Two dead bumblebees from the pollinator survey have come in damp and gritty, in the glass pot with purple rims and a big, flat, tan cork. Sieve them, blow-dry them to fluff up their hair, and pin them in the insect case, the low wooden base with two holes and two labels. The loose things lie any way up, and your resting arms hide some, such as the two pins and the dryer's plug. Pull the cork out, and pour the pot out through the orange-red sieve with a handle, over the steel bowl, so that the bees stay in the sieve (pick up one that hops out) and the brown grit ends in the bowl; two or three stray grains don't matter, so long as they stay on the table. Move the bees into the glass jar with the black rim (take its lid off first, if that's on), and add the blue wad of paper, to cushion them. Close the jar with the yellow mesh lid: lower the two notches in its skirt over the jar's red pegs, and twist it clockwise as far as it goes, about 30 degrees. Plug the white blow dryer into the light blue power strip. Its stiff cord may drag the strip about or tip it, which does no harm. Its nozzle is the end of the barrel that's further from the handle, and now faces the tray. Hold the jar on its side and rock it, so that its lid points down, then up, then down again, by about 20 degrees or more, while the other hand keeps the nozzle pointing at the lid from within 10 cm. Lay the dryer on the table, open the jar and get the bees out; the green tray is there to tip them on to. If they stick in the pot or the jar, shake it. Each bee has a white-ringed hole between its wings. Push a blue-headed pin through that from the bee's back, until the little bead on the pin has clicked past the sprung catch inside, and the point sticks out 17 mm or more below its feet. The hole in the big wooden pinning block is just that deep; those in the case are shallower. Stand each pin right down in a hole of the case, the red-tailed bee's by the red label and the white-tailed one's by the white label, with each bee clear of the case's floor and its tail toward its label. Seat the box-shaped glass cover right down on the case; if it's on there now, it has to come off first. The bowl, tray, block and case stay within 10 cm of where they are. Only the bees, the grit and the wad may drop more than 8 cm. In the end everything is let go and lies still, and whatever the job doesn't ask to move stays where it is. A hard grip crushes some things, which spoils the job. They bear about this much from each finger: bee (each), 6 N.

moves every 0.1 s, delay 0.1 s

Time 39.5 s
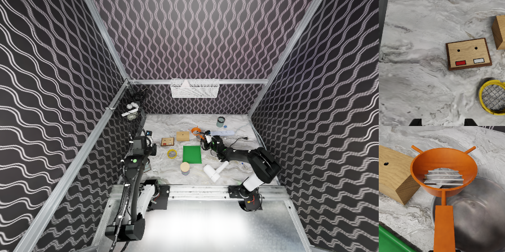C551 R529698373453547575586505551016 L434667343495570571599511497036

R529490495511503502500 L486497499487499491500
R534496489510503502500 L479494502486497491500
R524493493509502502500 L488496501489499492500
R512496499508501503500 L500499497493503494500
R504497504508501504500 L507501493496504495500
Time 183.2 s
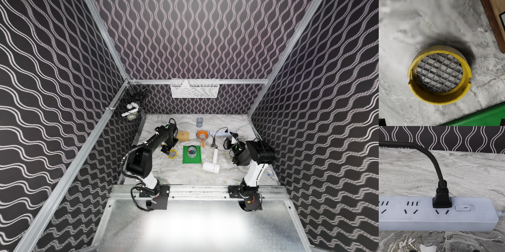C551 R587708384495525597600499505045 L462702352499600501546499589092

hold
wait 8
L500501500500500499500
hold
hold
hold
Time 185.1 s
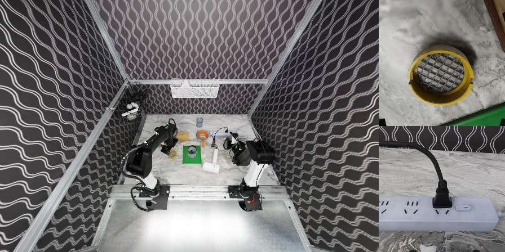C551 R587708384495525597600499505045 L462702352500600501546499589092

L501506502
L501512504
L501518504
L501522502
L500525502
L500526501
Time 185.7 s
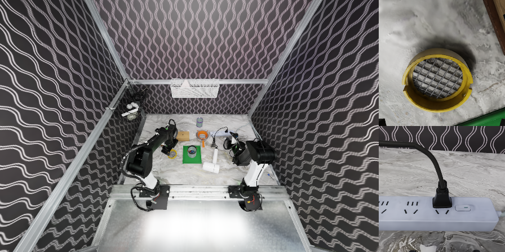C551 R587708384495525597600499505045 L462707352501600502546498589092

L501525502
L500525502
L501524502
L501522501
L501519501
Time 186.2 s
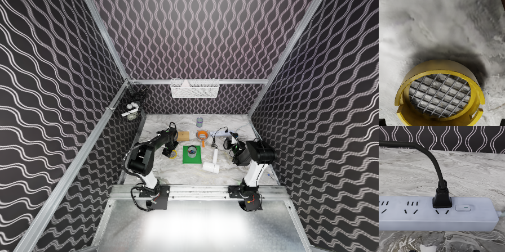C551 R587708384495525597600499505045 L462714352501600501546498589092

L501514501
L500513501
L500513499
L500516498
L499517497497500501500
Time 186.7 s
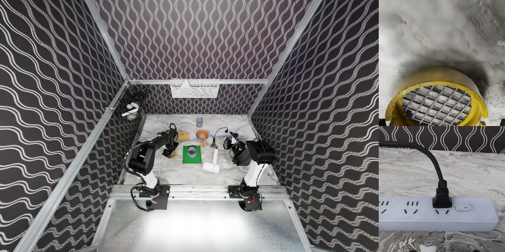C551 R587708384495525597600499505045 L462717352501600503546497589092

L500514498497500501500
L500511498
L500508498
L500507498
L500507497
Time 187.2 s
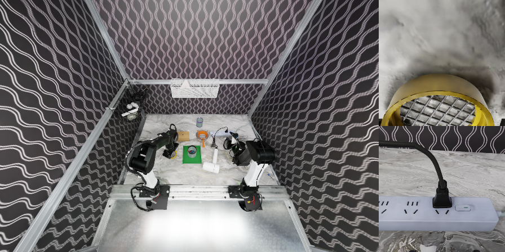C551 R587708384495525597600499505045 L462719352501600502546497589092

L500507497
L500506497
L500504498
L500502499
hold
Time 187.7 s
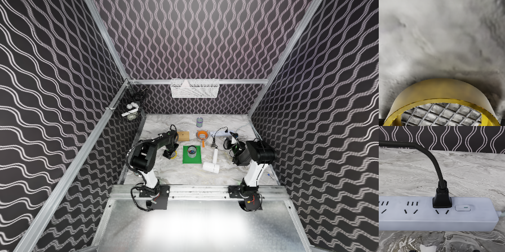C551 R587708384495525597600499505045 L462721352500600500546500589092

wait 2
L500500500500500500491
L500500500500500500491
L500500500500500500482
L500500500500500500482
L500500500500500500482
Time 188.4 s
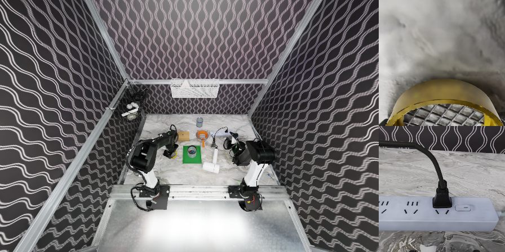C551 R587708384495525597600499505045 L462721352500600500546500589079

L500500500500500500491
L500500500500500500491
L500500500500500500491
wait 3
R488507494495497504506 L500485498
R476514488490493507506 L499470497502501500490
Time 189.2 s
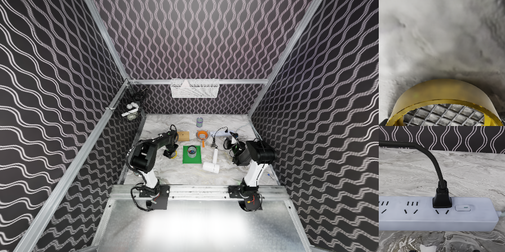C551 R587708384495526597600500505046 L462721352500600500546500589079

R476515486489493508500 L499467497
R470506485486491510506 L504460506510504500490
R468497484482490512506 L509459514517507501490
R464489483479488513508 L512460515522510503490
R462488483476487514505 L512460515526511504490
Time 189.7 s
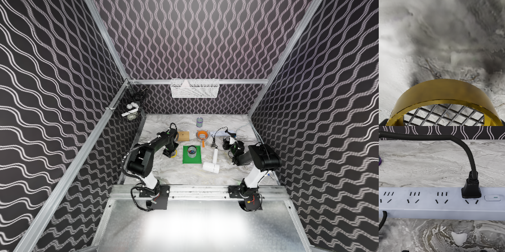C551 R578705380483533593598510514056 L463712351501600506549494587079

R462496482472487514508 L511462514528510504490
R461503478469486514506 L509465512528510505490
R461505476468486514509 L510464514529509505490
R461501476469486514506 L511463516530509504490
R461496476470486514509 L512461517531509504490
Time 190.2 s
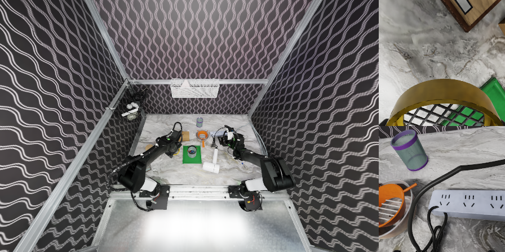C551 R564695378462547580592531525069 L470702352501594533562473573079

R461492476472486514506 L513459517531509503490
R461489475472486515508 L515458517532509503490
R461487475473486515506 L516456518533509503490
R462486476473486515509 L517455517533509503490
R461488476473485514506 L518453518533508502490
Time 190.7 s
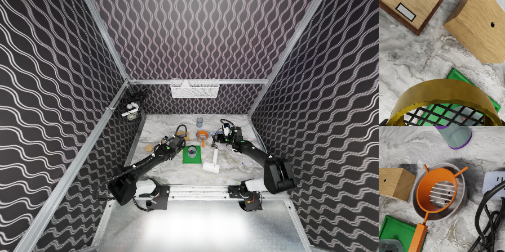C551 R550687374442556559580553528082 L476693353506580559574456552079

R462491476472485514508 L519452517534508501490
R462490475472485514506 L519451516534508501490
R462488475472485514505 L518450515534508500490
R462485476473485515500 L519447515535507499490
R462484477473485515500 L518447513535507498490
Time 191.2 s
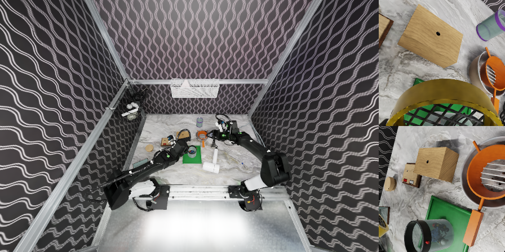C551 R537680369425556534565572525092 L484684355514559579582448524079

R463483476473485515500 L519446511535508498490
R463482477473485514500 L517446510535508497490
R464481477473486514500 L516445509535508496490
R474487481479489511500 L511450507528505495490
R478488482480490510500 L510450506527505494490
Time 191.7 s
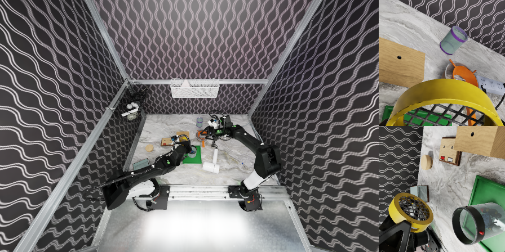C551 R522672365412546506547587514093 L491677356526532591586449493079

R480488485481491509500 L509453505525505494490
R478487487482490509500 L507459503524505495490
R482490488485492507500 L507464502520504495490
R485493489486492506500 L506471501518505495490
R487495490487493506500 L505477501517505494490
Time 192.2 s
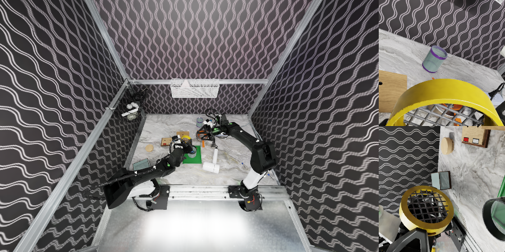C551 R516668362408539494538592505093 L493672357531516594585452480079

R487495492488494506500 L504482500516505495490
R488497492488494505500 L504482501515505494490
R488496493489494505500 L502478502516504493490
R488495495490494505500 L502476501516504492490
R488496495490494505500 L502477501516504493490
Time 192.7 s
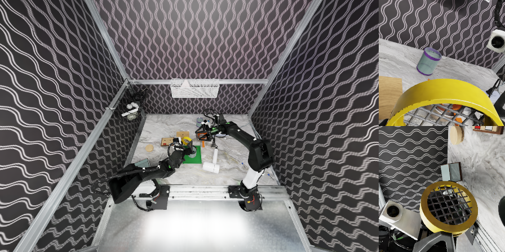C551 R513667361407533487534594498093 L494676357536509593585456472079

R491497495492495504500 L501473500514503492490
R493498496494496503500 L500470501512502492490
R496498496495497503500 L500469500510501492490
R496498497496497502500 L500473500509501493490
R496499496496497502500 L499475500508501494490
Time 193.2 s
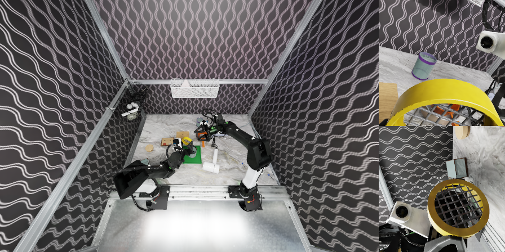C551 R511666360406530483531595495093 L495676357538503592584456467079

R496500496496497501500 L499476500507501494490
R497501497496497501500 L499480500506500495490
R498501498497498500500 L499483500505500495490
R500501498 L500488500504500497490
L500493500
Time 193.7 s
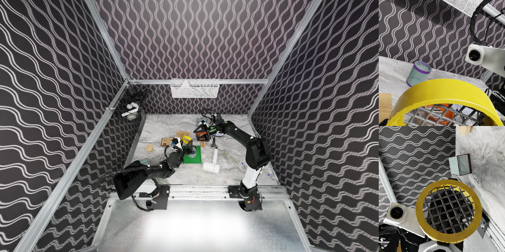C551 R510666360406528480530595493093 L495672357539496592582455464079

L500496500
hold
hold
hold
L501502501
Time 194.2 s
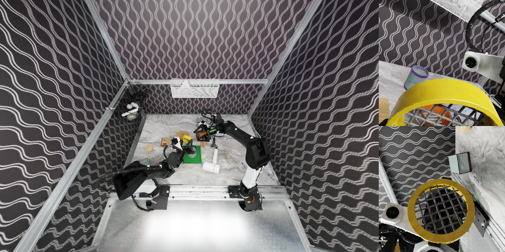C551 R510666360406528480530595493093 L495670357539494592581454463079

L501502501
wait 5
R494500501
R488500501
R484502500
R484504500
R485507502
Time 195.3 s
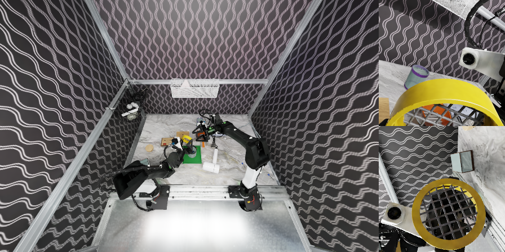C551 R506665358406527478529595494093 L495670357539495592581455463079

R486510502499502499500
R486513501498502499500
R486515500497503498500
R486516500497503498500
R486515500498503498500
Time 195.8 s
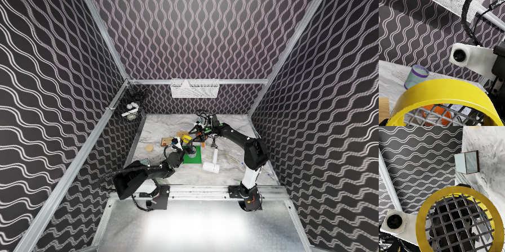C551 R500665357406526477528596495093 L495670357539495592581455463079

R487514501499503498500
R487513499499502498500
R488511499 L502500499
R489510498 L502500499
R490509499 L502501499
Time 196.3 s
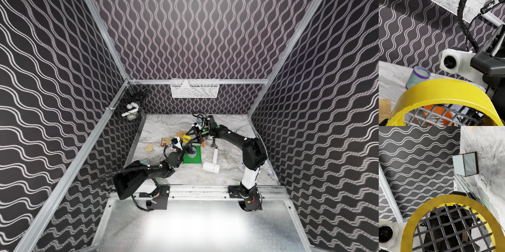C551 R495667356406527477529595493093 L494670358538494592581455464079

R491510499 L501502499
R492509500 L501502499
R495509501 L501502499
R497508502
R498507503
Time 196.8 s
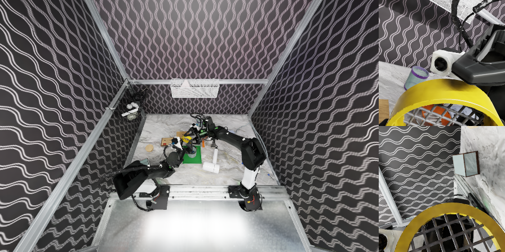C551 R493668355406527477529595493093 L495670357539494592581455463079

R499507503 L499502500
R499507503
R499507503
R499506502
R500506502
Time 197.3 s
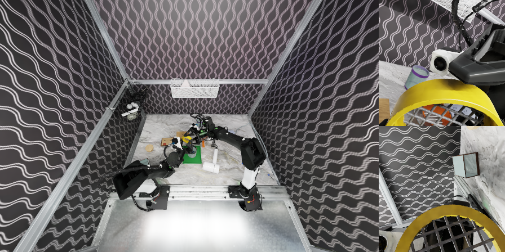C551 R493669355406527478529595493093 L495670357539495592581455463079

R500504501
R501503501
R501503500
R501502499
hold
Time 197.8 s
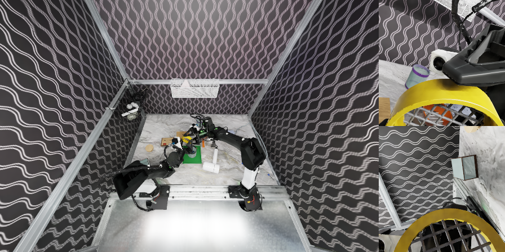C551 R493670356406527479529595493093 L495670357539495592582455463079

hold
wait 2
R500500500499500500491
R500500500499500500491
R500500500500500500482
R500500500500500500482
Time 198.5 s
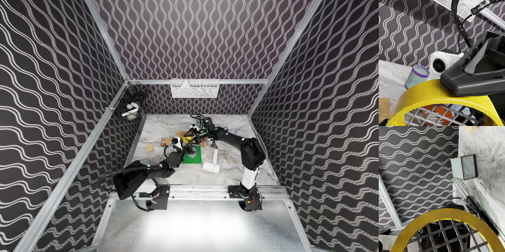C551 R493670356406528479530595493082 L495670357538495592581455463079

R500499500500500500482
R500499500500500500491
R500499500500500500491
R500499500500500500491
hold
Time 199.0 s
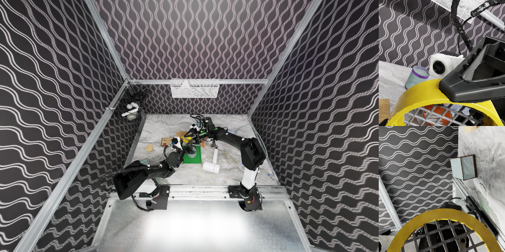C551 R493670356406528479530595493080 L495670357538494592581455463079

hold
hold
L500501500499500500514
L500501500499500500514
L500501500499500500511
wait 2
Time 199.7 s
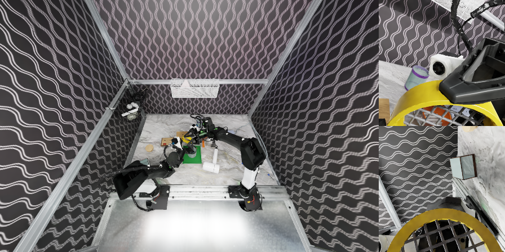C551 R493670355406528479530595492080 L495670357538494592581454464092

hold
L494502488
L490503479
L487503474
L489501484
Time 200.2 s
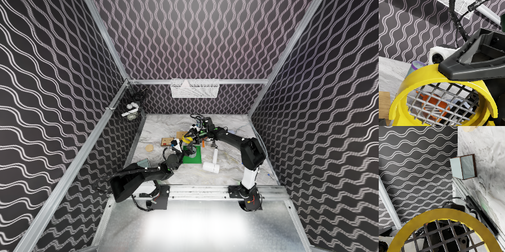C551 R493670355406528479530595492080 L494671353540495591580454462092

L490501488
L492502489
L492502487
L492501489
L492502492
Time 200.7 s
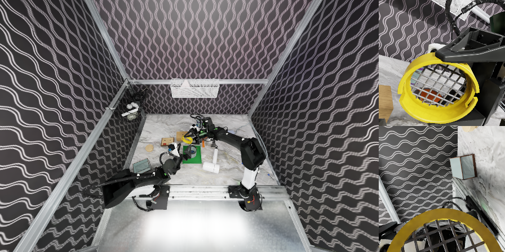C551 R493670355406528479530595492080 L491671346541494591579453461092

L493503493500498502500
L494503494500498502500
L495503493500498503500
L495502494500498503500
L496502497500498503500
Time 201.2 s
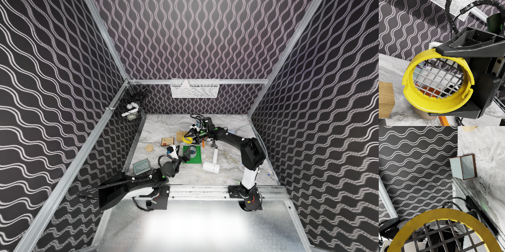C551 R493670355406528479530595492080 L490670342541493591579452461092

L496503500500498503500
L497504501499498503500
L498504501500498503500
L498503501
L499501501
